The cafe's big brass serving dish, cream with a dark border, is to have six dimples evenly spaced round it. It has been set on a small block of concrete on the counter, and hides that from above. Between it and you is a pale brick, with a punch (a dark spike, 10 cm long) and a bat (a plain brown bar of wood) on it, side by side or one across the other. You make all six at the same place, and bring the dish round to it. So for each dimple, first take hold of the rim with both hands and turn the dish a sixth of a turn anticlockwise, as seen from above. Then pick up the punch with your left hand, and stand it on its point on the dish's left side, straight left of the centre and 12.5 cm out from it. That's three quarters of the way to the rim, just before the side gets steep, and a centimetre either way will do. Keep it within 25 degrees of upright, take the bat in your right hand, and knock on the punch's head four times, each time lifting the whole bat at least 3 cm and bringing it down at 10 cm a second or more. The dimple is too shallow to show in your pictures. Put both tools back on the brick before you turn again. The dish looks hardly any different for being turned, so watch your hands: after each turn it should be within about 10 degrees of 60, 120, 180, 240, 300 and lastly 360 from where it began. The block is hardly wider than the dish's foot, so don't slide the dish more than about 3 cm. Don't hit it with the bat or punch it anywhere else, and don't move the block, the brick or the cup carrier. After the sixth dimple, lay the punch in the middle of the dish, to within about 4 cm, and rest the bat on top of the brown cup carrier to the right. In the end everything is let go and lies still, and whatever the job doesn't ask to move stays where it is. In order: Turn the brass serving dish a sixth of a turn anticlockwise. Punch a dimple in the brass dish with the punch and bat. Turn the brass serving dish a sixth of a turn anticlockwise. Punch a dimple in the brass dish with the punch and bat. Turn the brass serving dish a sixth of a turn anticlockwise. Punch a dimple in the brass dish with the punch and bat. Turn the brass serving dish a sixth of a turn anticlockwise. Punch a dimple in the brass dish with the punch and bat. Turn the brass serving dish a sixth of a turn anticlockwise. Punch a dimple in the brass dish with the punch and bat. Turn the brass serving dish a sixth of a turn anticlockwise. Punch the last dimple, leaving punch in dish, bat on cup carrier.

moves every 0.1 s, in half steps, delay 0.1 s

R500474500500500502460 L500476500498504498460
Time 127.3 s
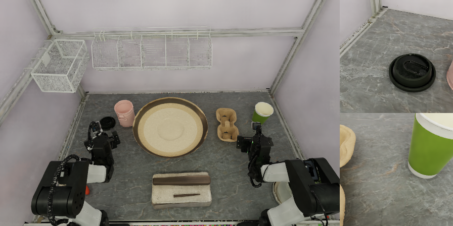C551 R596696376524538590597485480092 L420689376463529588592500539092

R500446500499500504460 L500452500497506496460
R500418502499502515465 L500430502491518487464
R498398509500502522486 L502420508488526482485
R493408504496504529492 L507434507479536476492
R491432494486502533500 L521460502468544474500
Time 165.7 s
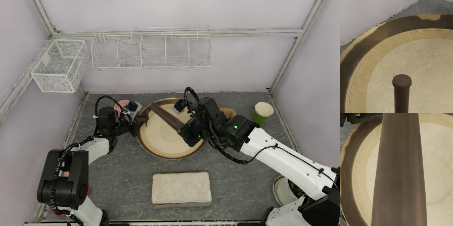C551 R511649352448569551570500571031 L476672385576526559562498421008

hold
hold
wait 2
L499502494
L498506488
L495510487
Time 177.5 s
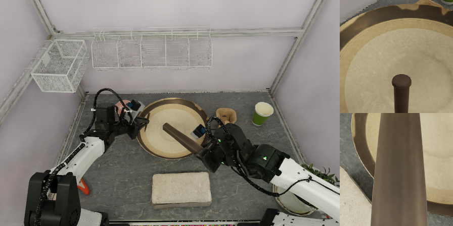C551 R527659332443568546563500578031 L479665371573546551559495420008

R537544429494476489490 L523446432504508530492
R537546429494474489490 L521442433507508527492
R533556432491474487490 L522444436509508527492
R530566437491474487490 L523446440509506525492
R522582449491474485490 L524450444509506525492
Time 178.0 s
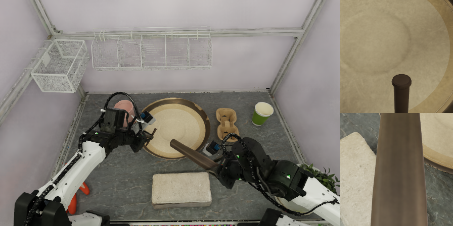C551 R536664320439569539554500584031 L483669353564567538554496416008

R516592458491474487490 L522454449511504522492
R505596475491478487490 L521456451510504520492
R497596486494480491490 L521458451510502518492
R489586498497484496490 L524456454507502517492
R485580505502488502490 L528456456507500517492
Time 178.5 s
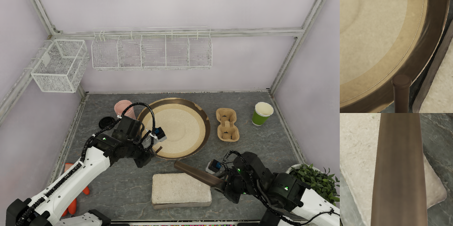C551 R541683313442576529546501589031 L487674336549584525548498412008

R481570508503490504490 L528456458507498515492
R479564508503490505490 L530462457505496513492
R479550508503492505490 L530468457503496514492
R481540508503492505490 L532474457501496514492
R483522507503494505490 L536482458500494512492
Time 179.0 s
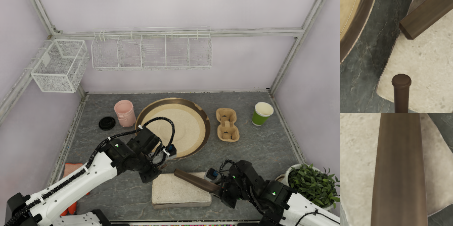C551 R540696313441575529544501590031 L490677321531594515542501409008

R485510505503494504490 L536488458498494513492
R487506505500494502490 L534502475498494511492
R490508502498494500490 L533516491496494511492
R492510502498494498490 L528526509496492509492
R494510499498494498490 L529528515498494509492
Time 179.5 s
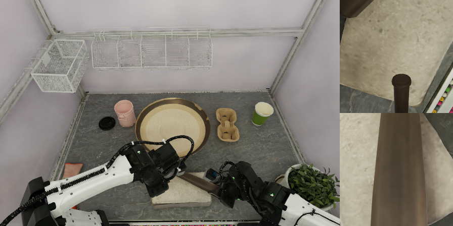C551 R539696314439573530544500590031 L491686311511599505541500409008

R494510499498494498490 L530518516500496502492
R496506499 L532512516502496500492
L532508516501498496492
L532506516501498496492
L534502516503498493492
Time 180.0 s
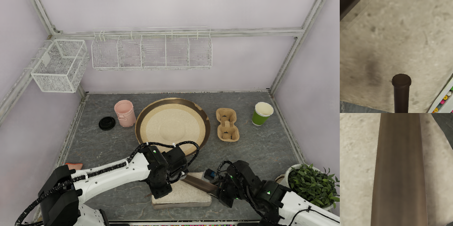C551 R538697314439574527541501591031 L490694311498600498542499409008

R502502498 L534498518504498491492
R504502497 L536496519506498491492
R502502500 L536496519506498491492
L536496519506498491492
L538494519506498489492
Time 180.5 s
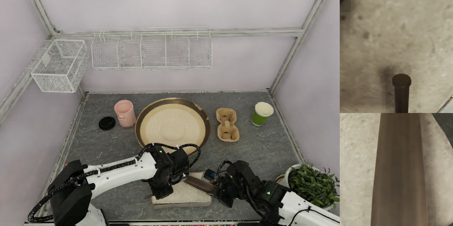C551 R538697314439574527541501591031 L489698311493600495542498409008

L539488521507498486492
L539482521509498484492
L541480520511498484492
L541478520511498484492
L539478521511498484492
L539478521509498484492
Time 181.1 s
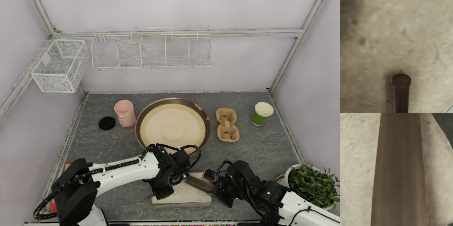C551 R538697314439574527541501591031 L490699311492600494542498409008

L536480519509498484492
L525486513506498489492
L513492505503500493492
L504494501
L502496500
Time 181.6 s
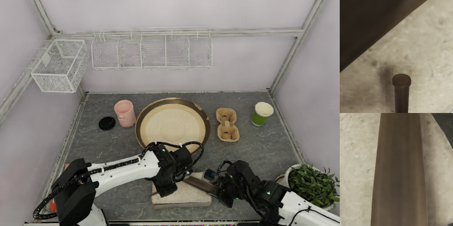C551 R538697314439574527541501591031 L494697313498600498543499410008

L502496500
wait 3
R502504500 L500510500
R502506498 L500522500
R502506500 L498520500
L493520497
R498500500500500500525 L491516496498500502520
R498498500500500502525 L489516494499500504520
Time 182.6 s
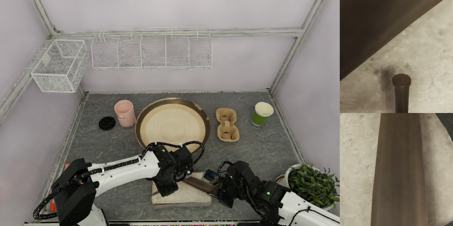C551 R539698314439575527542501591032 L495698314500600499543499410010

R498498500500500502523 L488516492497500505516
L488514492
L491512494
L493508497
R502474498 L496478499
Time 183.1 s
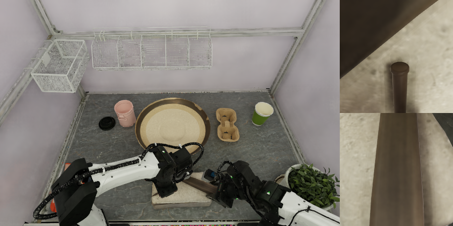C551 R538698314438574527541501591055 L494699314498600498543499410026

R502448498 L498450500
R500432502497514505500 L494426509501494494500
R503432504494526511500 L490412520501488485500
R510454508486540513484 L474422534498482480511
R514468518482548514484 L462436546496480478511
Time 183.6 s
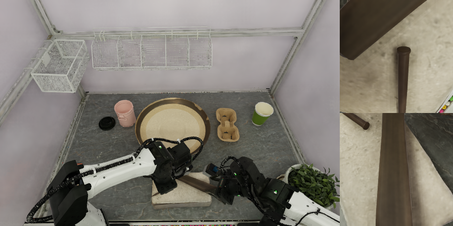C551 R537687315435569533548504588048 L493689316504600500547498412031

R513472532481554516490 L458454553493482477506
R511472543483556518500 L460462555495484475500
R508472549486558521500 L465466558496486472500
R506470558489558525500 L467468560498488470500
R502468563491558526500 L472470563498488468500
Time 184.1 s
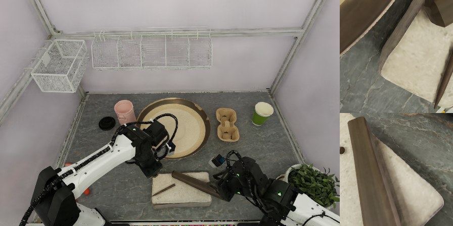C551 R539685320440567544571519568039 L482684328516599498561489421037

R503468567493560528500 L475468566500488467500
R504470569493560528500 L477464570503488465500
R504470571494560530500 L478466574503490465500
R504470571496560529500 L476470574501490465500
R504470571496562529500 L476474576502490467500
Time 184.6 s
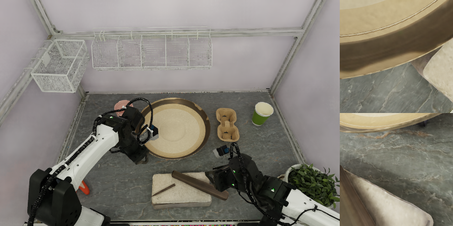C551 R539684328447564556584534541039 L472680341531595501569478431037

R506468570498562529500 L476474574502488467500
R506464570498562531500 L476472572501488465500
R506460572500562533500 L476472574501488465500
R506460572500562531500 L476472574501486465500
R508464570498562531500 L480474575501486465500
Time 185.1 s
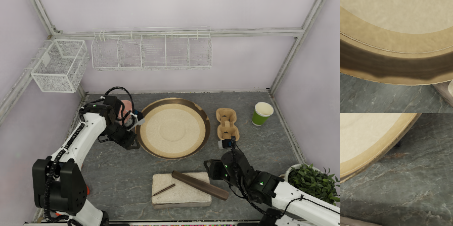C551 R539685337458563565588546513039 L465678353544590505573468439037

R510466569498562531500 L483476577501486465500
R512468569498562529500 L488480582501486465500
R513470567498562529500 L493484585501484463500
R513472567499562527500 L499488588501484463500
R515474564499564527500 L504490591501482463500
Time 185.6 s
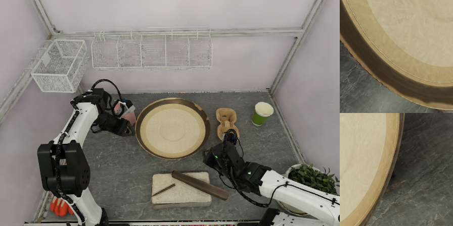C551 R539683347471563573579558481039 L459677368557582510573456449037

R516476550502548520500 L511492596503480465500
R517478533504534511500 L515494597503478465500
R518480519505522505500 L516496593503478465500
R513482516506516501500 L513494587504480467500
R511484514506512499500 L511492577504482471500
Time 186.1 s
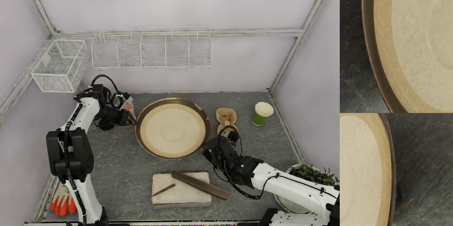C551 R539682352480562576568565465039 L461680383567573516572444459037

R511486512505510497500 L507486558505488476500
R508488511504508497500 L506484552506490478500
R507494507502506498500 L506484548506492480500
R506500501 L504486548506492480500
R505506497 L502490542505494483500
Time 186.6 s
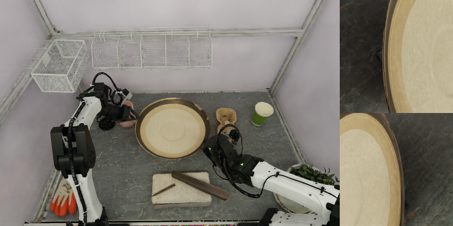C551 R540679354483559579565566464039 L462681390571567521570438464037

R504506497 L502488540505494483500
R502506498 L502488540507494484500
R500506498 L502488538507494484500
R500504498 L501488536507496484500
L502490530505498487500
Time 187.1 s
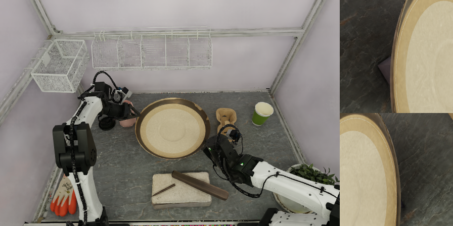C551 R540680354484560578566565463039 L463681395573564525569435467037

L501488524506498489500
L500486520506500489500
L500484520506500491500
L500484518506500491500
L500486518506500491500
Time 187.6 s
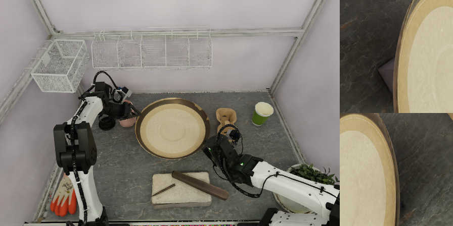C551 R540680354484560578566565463039 L463681396573563525568434468037

L499490515506500491500
L498494511503500493500
L499498506
hold
hold
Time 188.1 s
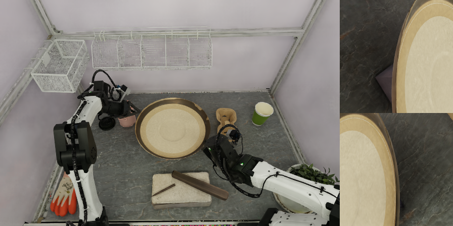C551 R541680354484560578566565463039 L462680398576560527565432467037

hold
hold
R496514519500498500500 L515514503
R491526538500496500500 L532528508502498502500
R488536551 L543538512
R480532555504492501500 L549548509
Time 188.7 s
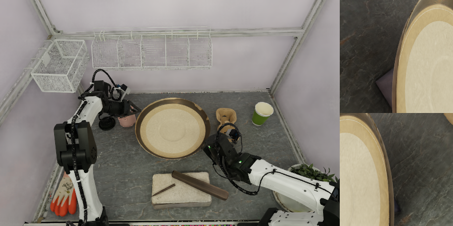C551 R541684357486562577566564461039 L464681399576558528565432466037

R476516546507492503500 L541538512
R477506539509492504500 L527536513499496506500
R481496526509494504500 L512532508497496507500
R484488520509496504500 L504530501497496507500
R486484513509496504462 L502526498497498507463
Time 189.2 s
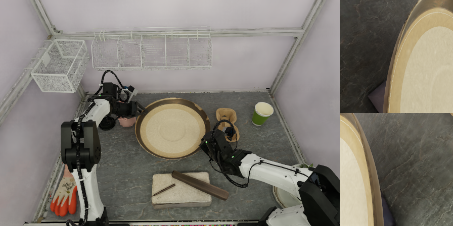C551 R540690363484563576567563461039 L470684401577557528564431465037

R488486511507496503462 L501526496497498507463
R497496505504498497483 L501524496495498507483
R504508499500498490500 L505520493495498507500
R506508499500500490500 L505518493495498507500
R506508499500500490500 L505518493495498507500
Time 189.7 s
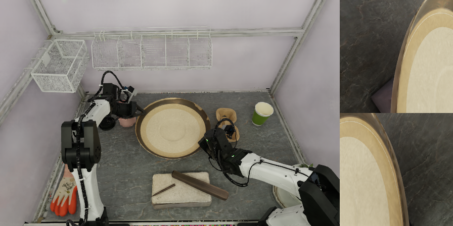C551 R538687365481559578564568464003 L470685402577557529564431465002

R506484499500500490498 L505494493495498507498
R506460499500498490498 L505470493495498507498
R511456512500488490498 L496464482495488507498
R513454524502478491498 L490458471497480507498
R511458545507462493498 L479458457502464508498
